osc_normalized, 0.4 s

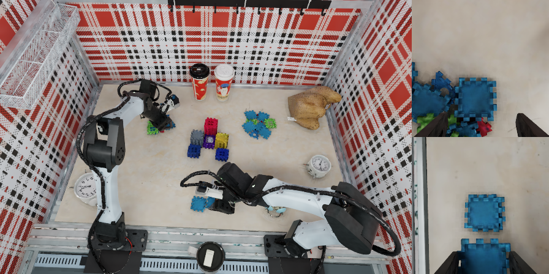R 130 -20 59, 4 58 -81, 99 -10 -3, 49. L 484 191 53, 30 -33 -90, -78 -62 -4, 65. Camera -169 -8 942, 54 2 -84, 4 -100 0

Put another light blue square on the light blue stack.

[0.001, -0.003, -0.002, 0.000, 0.000, 0.000, 0.20, -0.003, -0.002, -0.003, 0.000, 0.000, 0.000, -0.40]
